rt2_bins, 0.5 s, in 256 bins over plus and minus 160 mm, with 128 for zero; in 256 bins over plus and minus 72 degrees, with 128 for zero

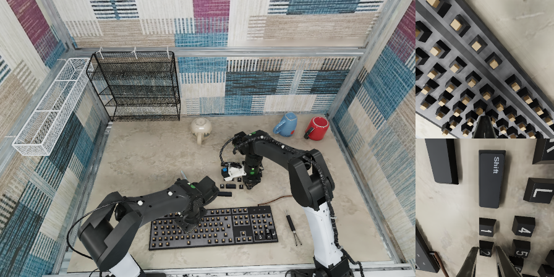R 345 -109 18, -18 0 -98, 98 -6 -18, 21. L 182 120 29, -3 1 -100, 74 -68 -3, 0. Camera -117 55 899, 63 0 -78, -2 -100 -2

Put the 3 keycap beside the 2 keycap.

0 115 125 165 129 128 128 196 128 128 127 128 128 128 255
